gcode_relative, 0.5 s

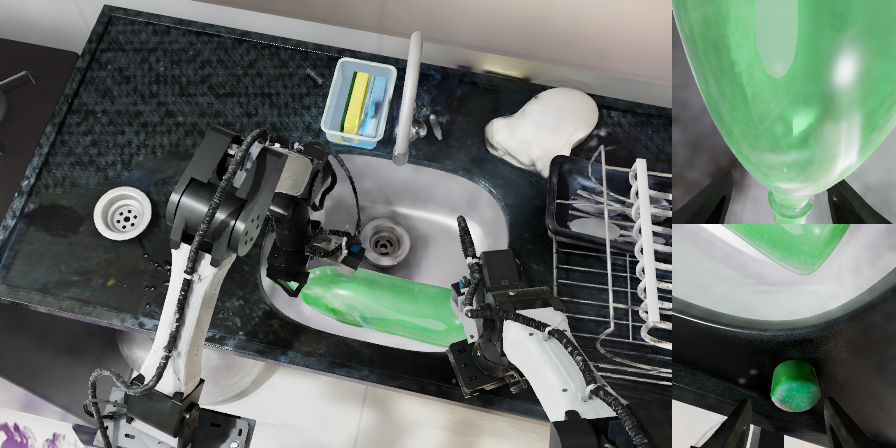R 168 -173 25, -5 -1 -100, 50 -87 -1, 52. L 303 132 -105, -31 -11 -94, -95 2 31, 67. Camera -94 -20 1029, 40 9 -91, 22 -98 0

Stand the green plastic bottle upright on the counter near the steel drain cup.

T1 G91 G1 X0.1 Y-0.4 Z-0.3 A0.1 B0.0 C-0.1 S51.6
T2 G91 G1 X0.0 Y0.4 Z-0.1 A0.0 B0.1 C0.0 S67.5
